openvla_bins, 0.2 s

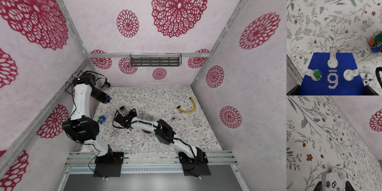R -90 138 812, 20 -46 87, 64 -61 -47, 30. L -304 30 689, 12 41 90, 87 39 -30, 80. Camera 799, 0 -64 -77

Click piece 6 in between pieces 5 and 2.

127 129 127 127 127 126 82 135 117 127 134 130 132 106
